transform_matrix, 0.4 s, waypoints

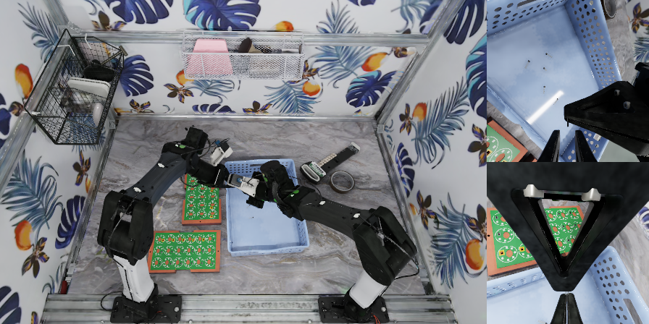R 347 31 132, 44 67 -60, 90 -29 33, 2. L 349 67 150, -2 -72 -70, -40 -63 66, 16. Camera -110 43 981, 55 -2 -84, 0 -100 2
right matrix: -0.048 0.897 0.440 0.347 0.681 -0.293 0.671 0.031 0.731 0.331 -0.597 0.132; gripper: 0.002
left matrix: 0.916 -0.400 -0.018 0.349 -0.291 -0.634 -0.716 0.067 0.275 0.662 -0.697 0.150; gripper: 0.016

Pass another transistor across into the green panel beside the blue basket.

right matrix: -0.036 0.893 0.448 0.346 0.682 -0.306 0.664 0.031 0.730 0.329 -0.599 0.131; gripper: 0.000
left matrix: 0.898 -0.440 0.000 0.351 -0.303 -0.617 -0.726 0.057 0.320 0.652 -0.688 0.143
